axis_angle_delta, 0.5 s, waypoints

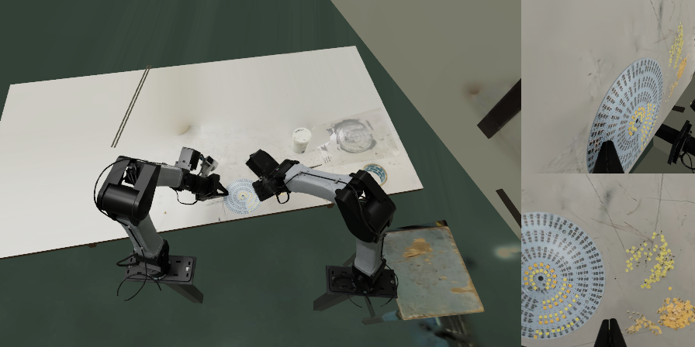R 278 -1 51, 31 16 -94, 53 -85 3, 3. L 270 139 14, 11 -71 -70, 5 -70 72, 0. Camera -182 4 1000, 48 1 -88, 6 -100 2

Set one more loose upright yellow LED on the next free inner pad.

right position: -0.4 0.9 1.1; rotation: 0.05 -0.05 -1.00 27.2; gripper: 0.0
left position: 0.0 0.0 0.0; rotation: -0.75 0.39 -0.53 0.1; gripper: 0.0
